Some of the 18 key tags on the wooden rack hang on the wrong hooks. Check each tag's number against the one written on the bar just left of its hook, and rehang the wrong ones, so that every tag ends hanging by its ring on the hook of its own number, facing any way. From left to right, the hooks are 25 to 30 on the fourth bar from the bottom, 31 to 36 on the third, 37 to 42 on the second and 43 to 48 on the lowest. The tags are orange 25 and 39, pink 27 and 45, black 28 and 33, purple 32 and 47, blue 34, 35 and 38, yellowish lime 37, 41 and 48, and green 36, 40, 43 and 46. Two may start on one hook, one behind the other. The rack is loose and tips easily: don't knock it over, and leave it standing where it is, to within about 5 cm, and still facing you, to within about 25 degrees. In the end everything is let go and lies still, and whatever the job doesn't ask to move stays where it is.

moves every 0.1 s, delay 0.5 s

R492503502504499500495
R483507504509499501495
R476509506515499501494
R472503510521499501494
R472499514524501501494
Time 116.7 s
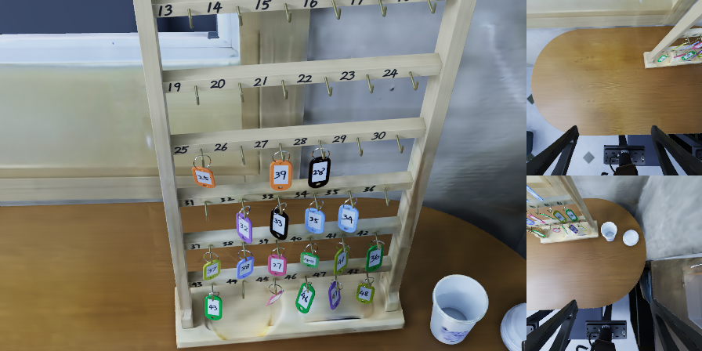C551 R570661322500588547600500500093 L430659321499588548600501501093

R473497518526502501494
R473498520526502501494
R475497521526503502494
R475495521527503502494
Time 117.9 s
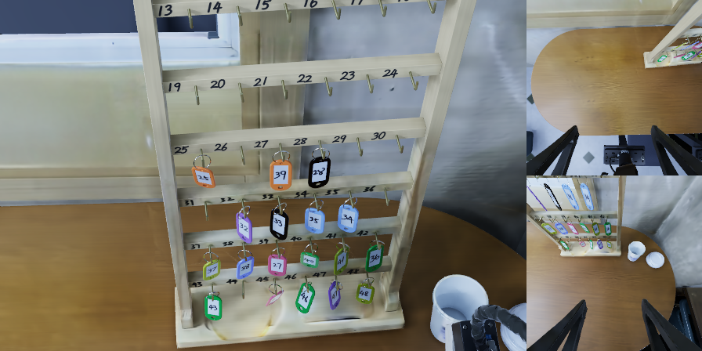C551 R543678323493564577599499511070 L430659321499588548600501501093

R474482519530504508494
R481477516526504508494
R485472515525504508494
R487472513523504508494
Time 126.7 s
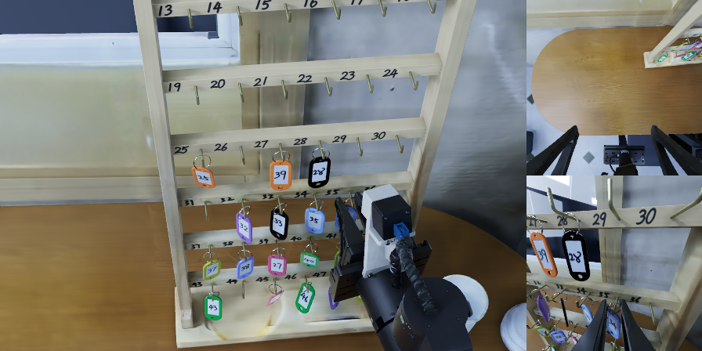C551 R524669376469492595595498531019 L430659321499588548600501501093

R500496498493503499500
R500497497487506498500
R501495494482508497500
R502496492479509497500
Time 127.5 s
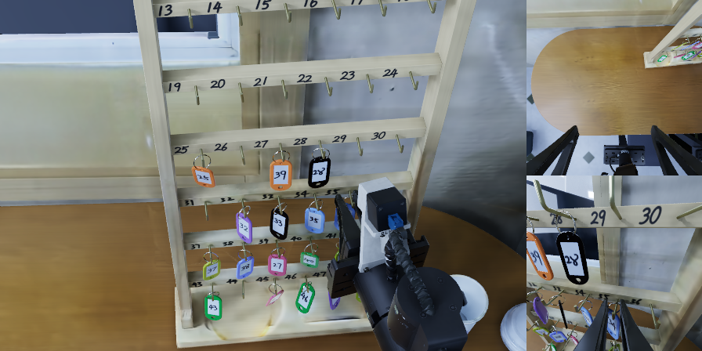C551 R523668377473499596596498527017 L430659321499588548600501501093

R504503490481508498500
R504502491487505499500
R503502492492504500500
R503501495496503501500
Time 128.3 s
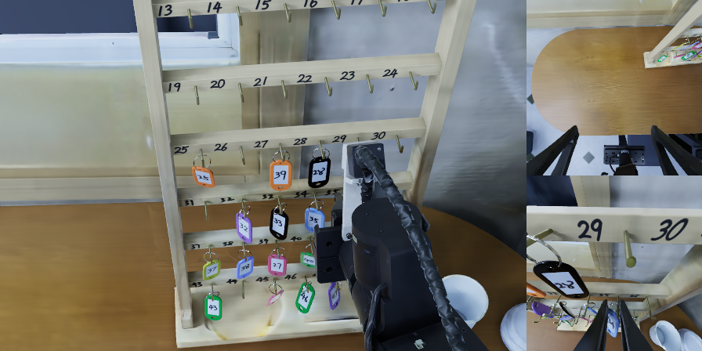C551 R523667375489535593599498513017 L430659321499588548600501501093

R501498497
R501497497
R500496498
R500496498
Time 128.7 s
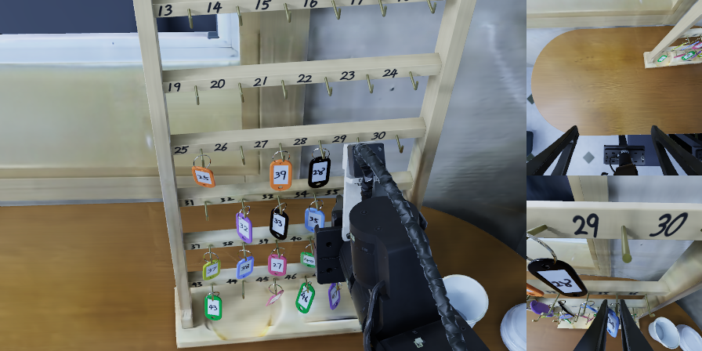C551 R524668375490537592599498511017 L430659321499588548600501501093

R500497499
hold
hold
hold
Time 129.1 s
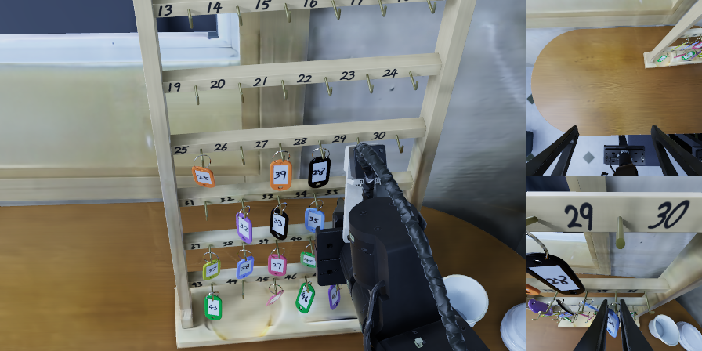C551 R524669374491538592599499511017 L430659321499588548600501501093

hold
R500501499
R501500498
R501499498
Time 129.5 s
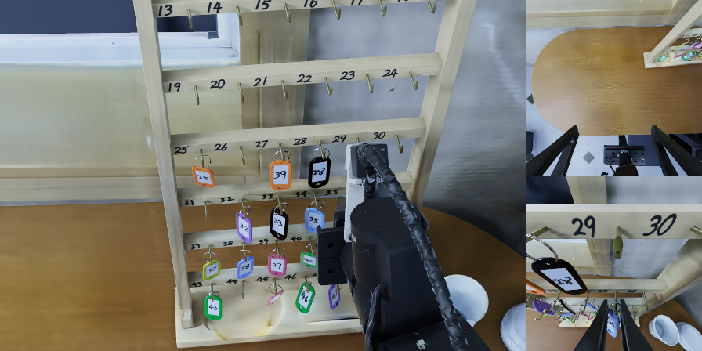C551 R524667374490537592599499511017 L430659321499588548600501501093

R501499497
R501497498501500501500
R501496498
R500494498
R500493499502500501500
R500491499
R500491499502500501500
R500490500
R500489499503500501500
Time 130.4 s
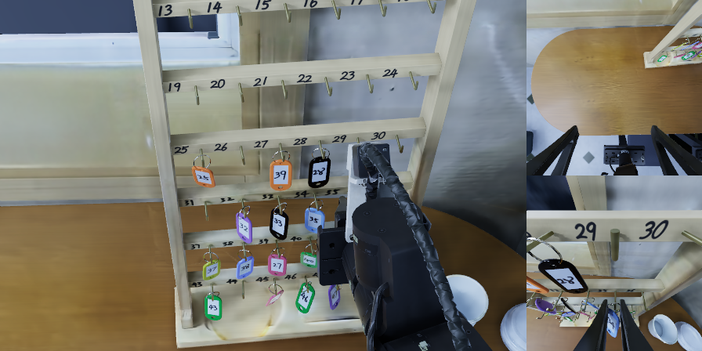C551 R524666373490537592599499511017 L430659321499588548600501501093

R501487498503500502500
R501485497504500502500
R502486495503500502500
R503489493503500501500
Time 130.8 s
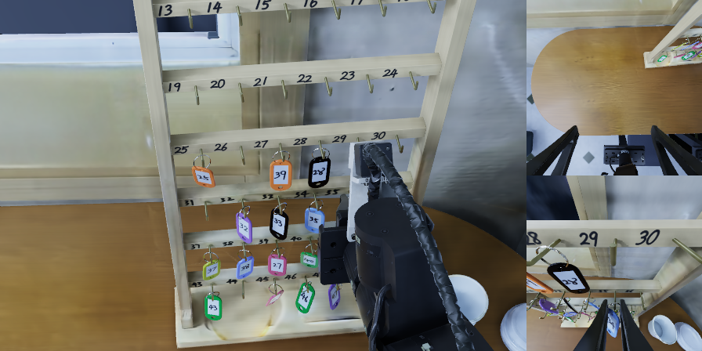C551 R524665373490536593599499511017 L430659321499588548600501501093

R506494491
R510498489499501500500
R516504492497501499500
R520508496495501499500
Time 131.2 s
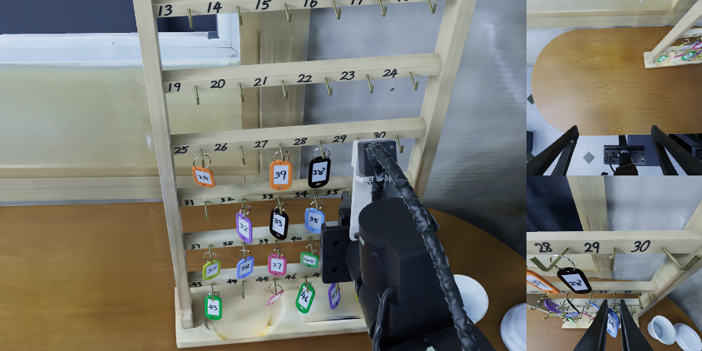C551 R525662372490534594599500511017 L430659321499588548600501501093

R519512499495500499500
R516515502494499498500
R510516504495498498500
R507515505495497498500
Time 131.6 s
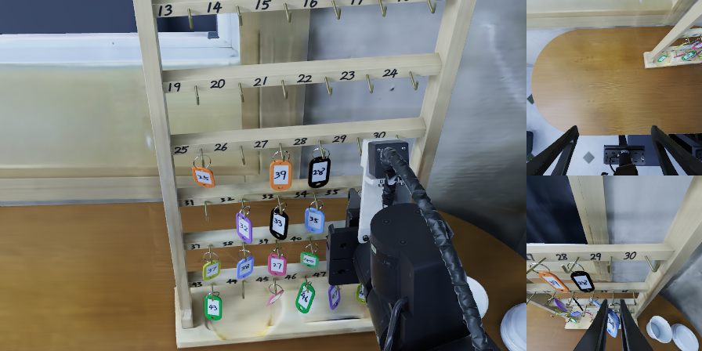C551 R526657369490530595599501511017 L430659321499588548600501501093

R506514506495497498500
R504513506496498498500
R501513508496498498500
R500513510497498499500
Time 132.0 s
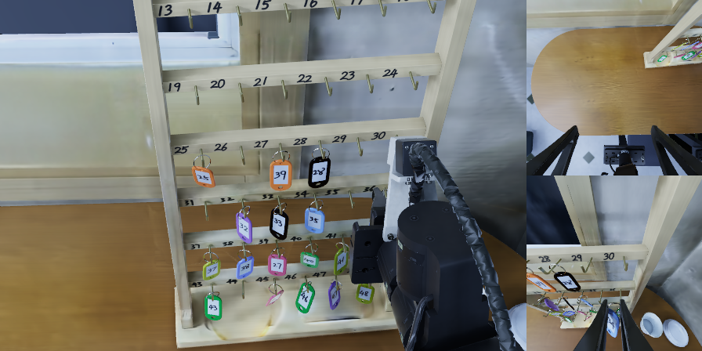C551 R532657368492532595600501508017 L430659321499588548600501501093

R500514512497498499500
R501512511497498499500
R500508509
R499504507
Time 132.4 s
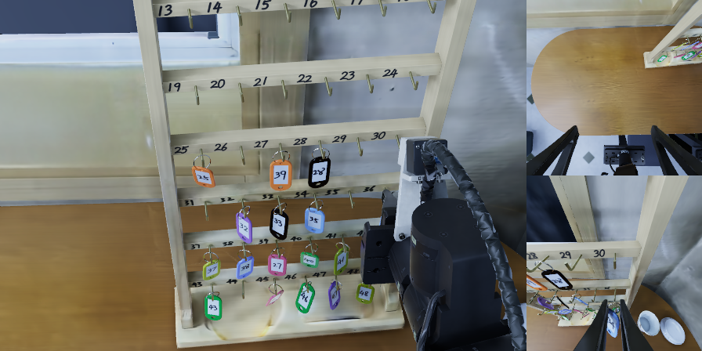C551 R534658369492533594600501508017 L430659321499588548600501501093

R499504507
R499504507
R500505505
R500504503
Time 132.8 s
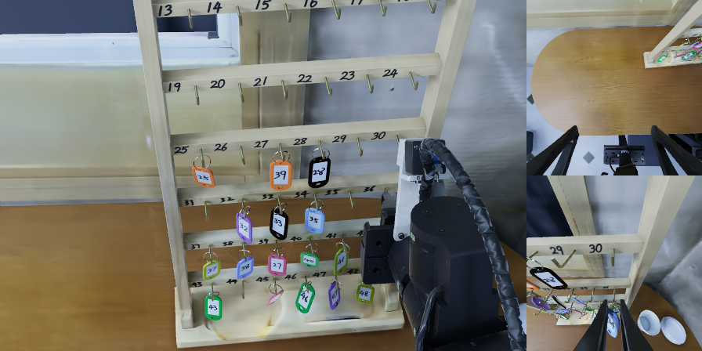C551 R535660370492535593600501508017 L430659321499588548600501501093

hold
hold
hold
hold
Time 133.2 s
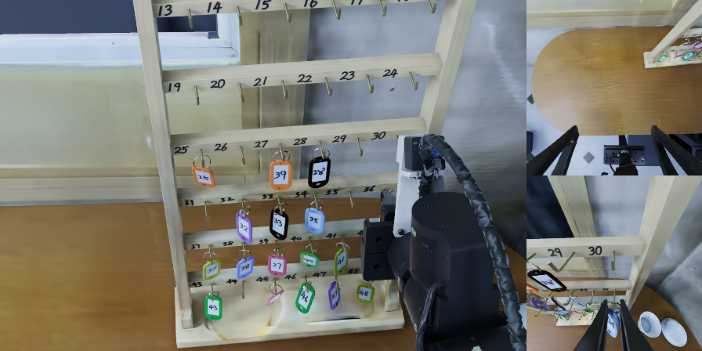C551 R535661371491536593600501509017 L430659321499588548600501501093

hold
hold
R500503501
R500505502
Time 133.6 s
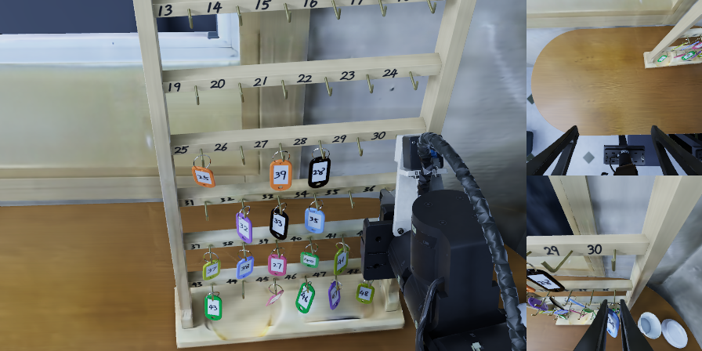C551 R534661372490536593599501510017 L430659321499588548600501501093

R499508503499500499500
R499509503498500499500
R499510503
R499509503498500500500
R499508503
R499508503498500500500
R499507503
R499506503
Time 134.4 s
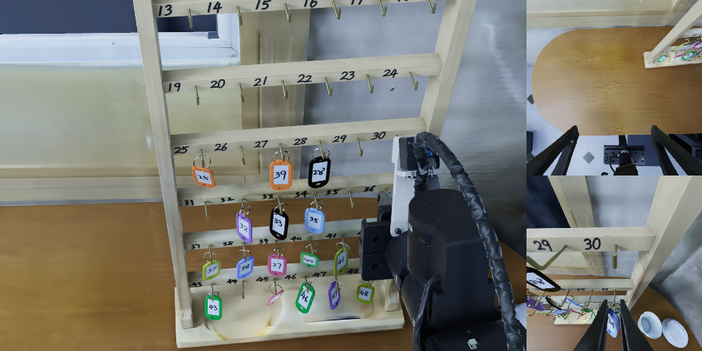C551 R534663372491538592599500510017 L430659321499588548600501501093

R499505502499501500500
R499504502
R500502501
R499501501
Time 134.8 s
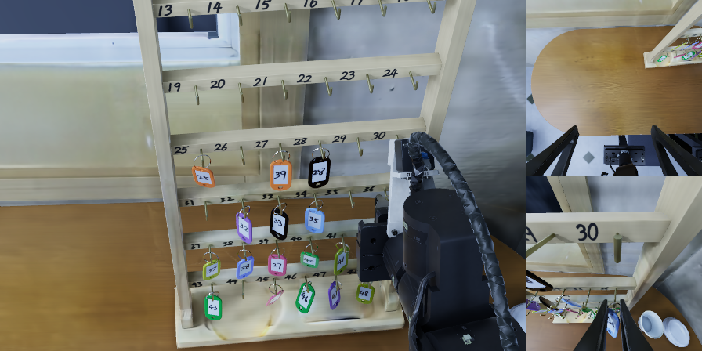C551 R534666373491540591599500510017 L430659321499588548600501501093

hold
hold
R499500500500500500514
R499499500501500500514
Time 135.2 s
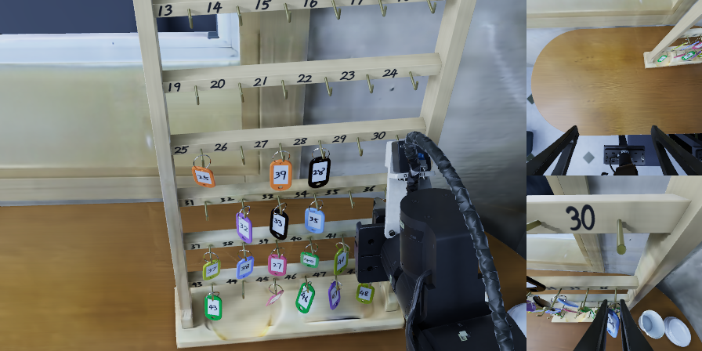C551 R534668374491542590599500510017 L430659321499588548600501501093

R500499500501500500509
hold
hold
hold
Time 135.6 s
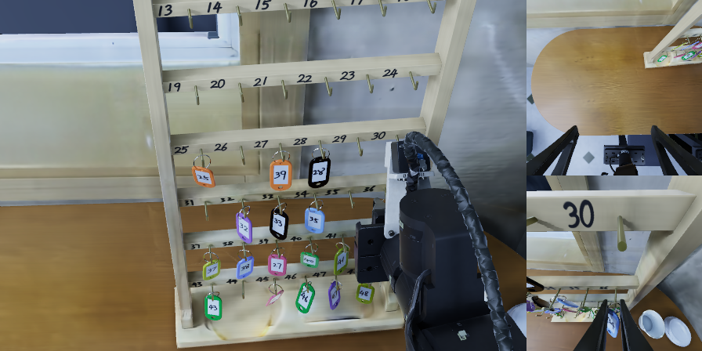C551 R534668374491542590599500510019 L430659321499588548600501501093

R499500495
R498500489
R500501483
R502501477
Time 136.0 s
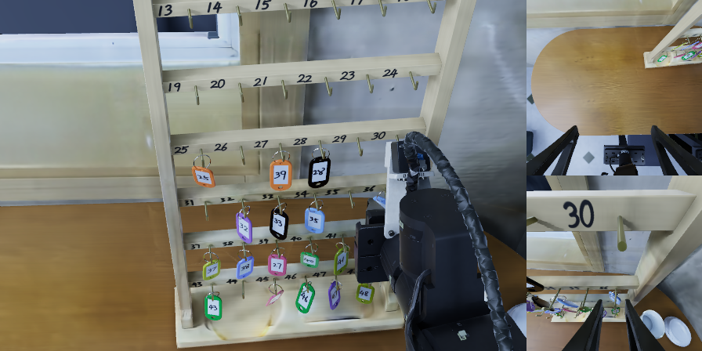C551 R534668374491542590599500510030 L430659321499588548600501501093

R496497476507497502500
R490495478513495503500
R481497483519493504500
R474493489522491504500
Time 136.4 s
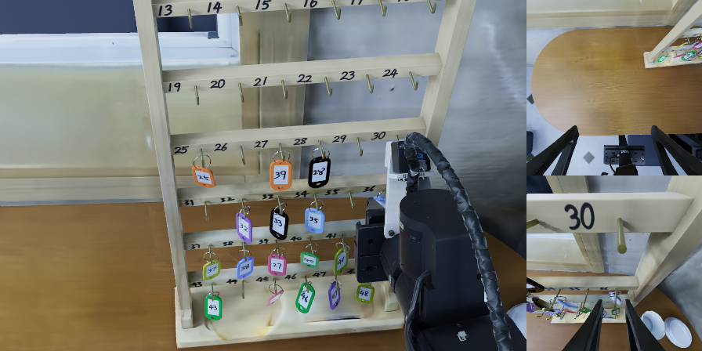C551 R534669374491542591599500510030 L430659321499588548600501501093

R472488494525490505500
R474481496526491506500
R479480498522493505500
R481484499518494504500
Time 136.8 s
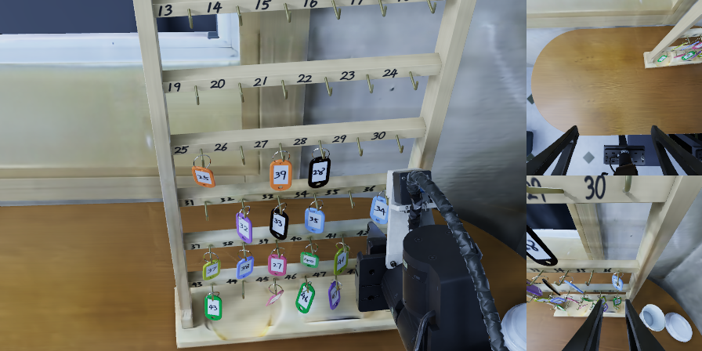C551 R533671367489537592599500512030 L430659321499588548600501501093

R484490499514495503500
R485496498511495502500
R486500498509495501500
R488501497507496500500
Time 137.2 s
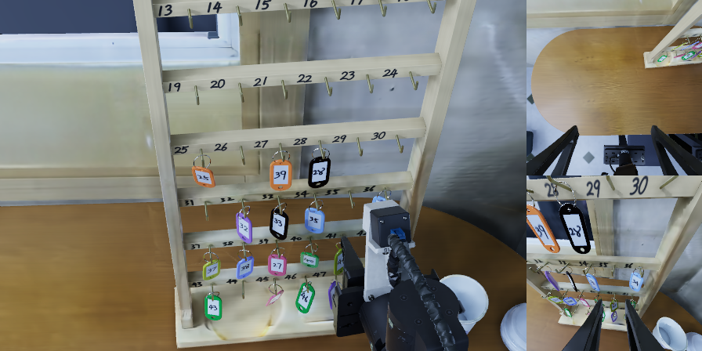C551 R526672366480519596598500520030 L430659321499588548600501501093

R489502498504497500500
R489503499502497500500
R490505500
R493505500
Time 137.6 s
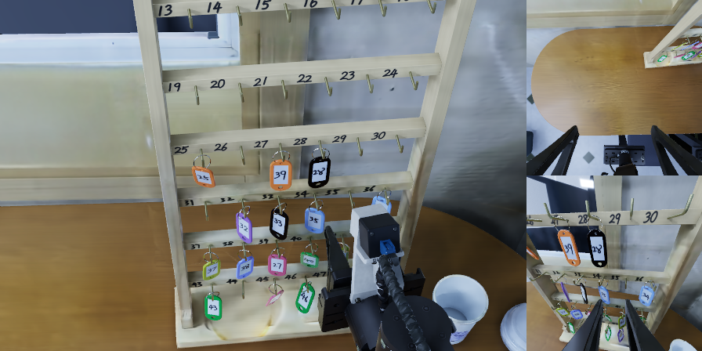C551 R521669367476504597597500524030 L430659321499588548600501501093

R495503499
R496500498
R496501498
R496501498
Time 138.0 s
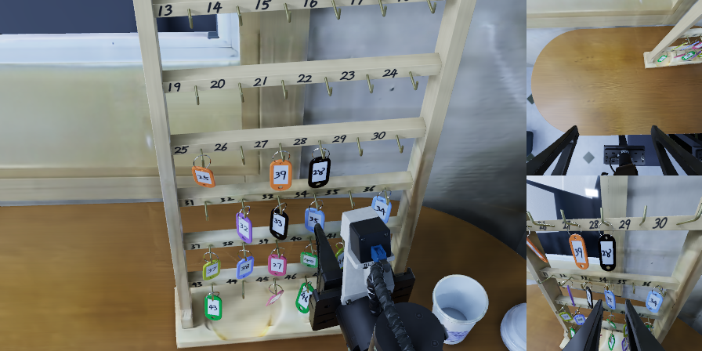C551 R519668367474499597597500526030 L430659321499588548600501501093

R497501499
R498501499
hold
hold
hold
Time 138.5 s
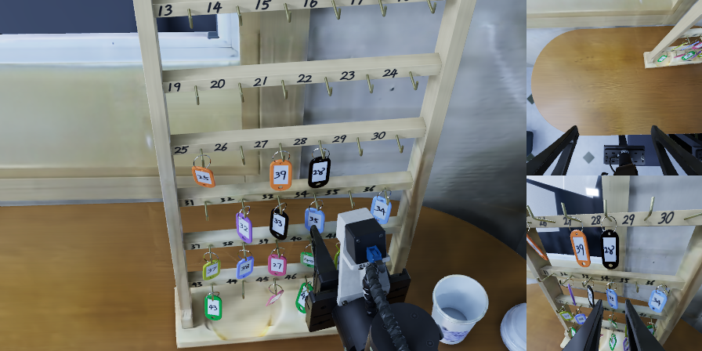C551 R518669367474499596596500526030 L430659321499588548600501501093

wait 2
R499500503
R498498506
R499498510
R500496513500501500500
R500496514
R500497514
R500499514
R500500513
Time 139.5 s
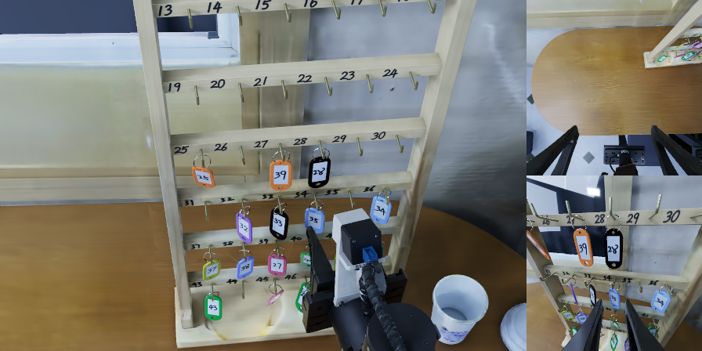C551 R517670367473500596596499527030 L430659321499588548600501501093

R500500512
R500499511
R501499510
R502500508
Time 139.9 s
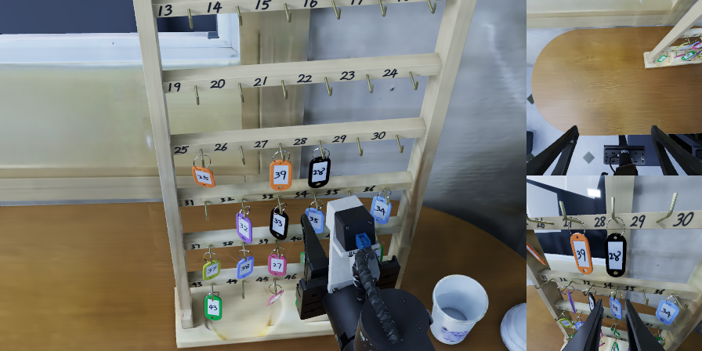C551 R515669371472499596596499528030 L430659321499588548600501501093

R503501506
R503500505
R504500505499501500495
R504500505499501500495
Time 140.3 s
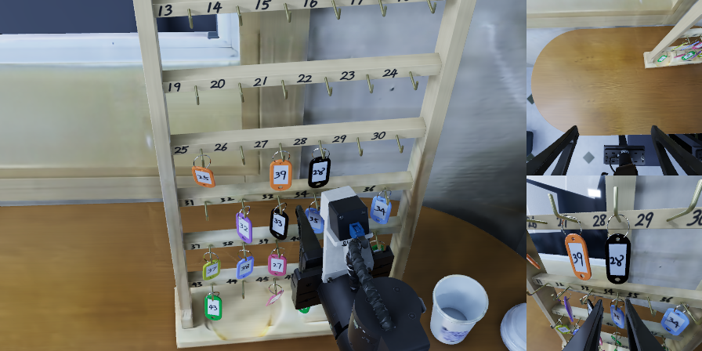C551 R514669374472499596596499528030 L430659321499588548600501501093

R504501504499501500494
R502502502499501500494
R501501501499501500494
R500501500499500500494
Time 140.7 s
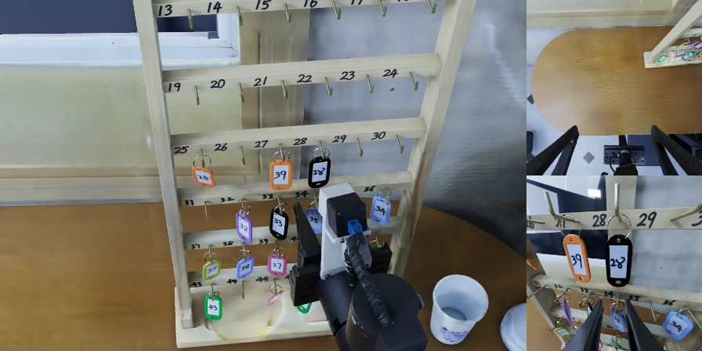C551 R514669374472499596596499528029 L430659321499588548600501501093

R500500500500500500494
R500499500500500500494
R500499500500500500494
R500499500500500500495
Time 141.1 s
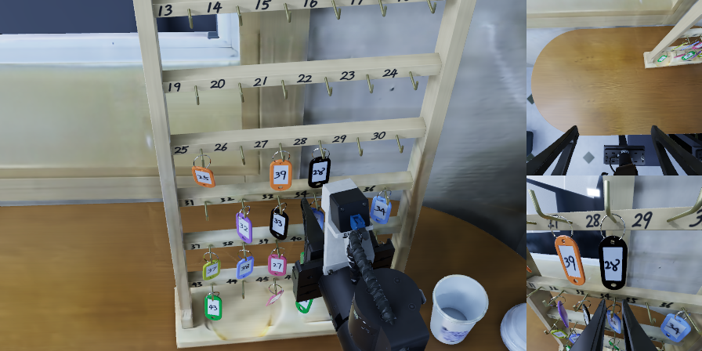C551 R515669375473499596596499527021 L430659321499588548600501501093

R500500500500500500507
R499498499497501500500
R497497497494502499500
R498497496489505498500
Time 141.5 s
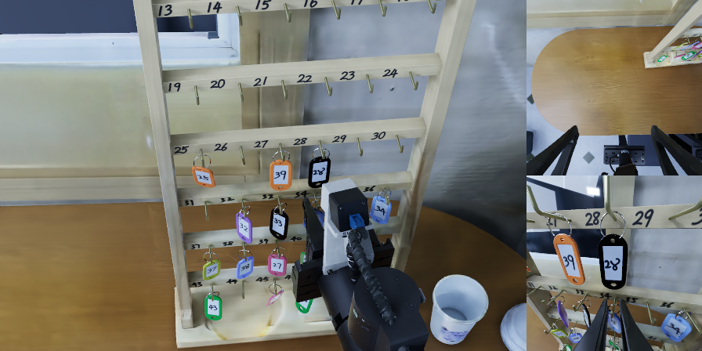C551 R515669375473500596596499527017 L430659321499588548600501501093

R500497493486507497500
R500497491483508497500
R502498490482508497500
R504499490482509497500
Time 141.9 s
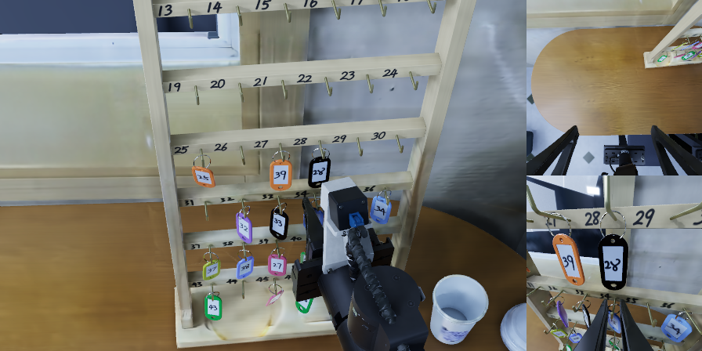C551 R515669376473501596596499527017 L430659321499588548600501501093

R505502490481510497500
R505503490483509497500
R505502491485508497500
R504504492489506498500
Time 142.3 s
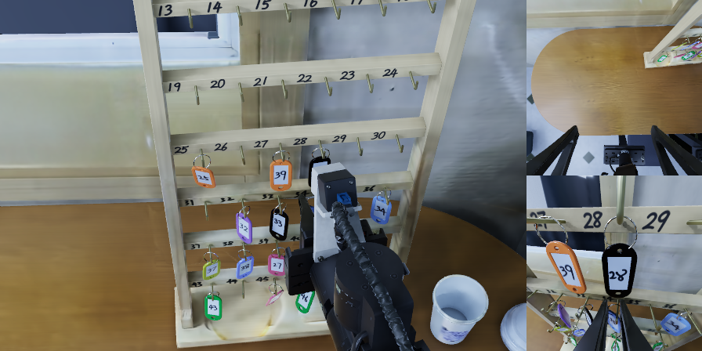C551 R514668376478514597597499522017 L430659321499588548600501501093

R503504493493504499500
R501504495497503500500
R501504497
R500501498
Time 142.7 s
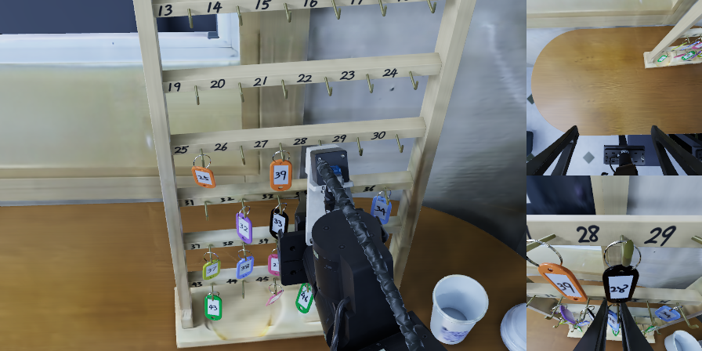C551 R514667375486530594599499515017 L430659321499588548600501501093

R500501498
R500501498
hold
hold
